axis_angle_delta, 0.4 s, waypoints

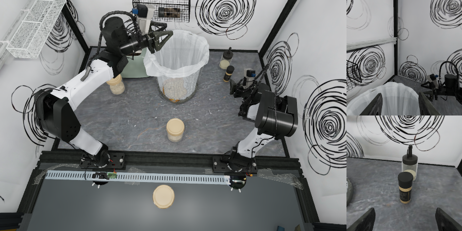R 400 -345 131, 96 18 -22, 18 -98 -1, 80. L 379 13 429, 46 -88 8, -89 -46 5, 49. Camera -199 -24 863, 47 1 -88, 3 -100 1

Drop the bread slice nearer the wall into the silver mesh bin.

right position: 0.0 0.0 0.0; rotation: -0.84 0.50 0.22 0.3; gripper: 8.0
left position: -5.1 3.9 0.8; rotation: -0.08 0.44 -0.90 1.0; gripper: 5.0
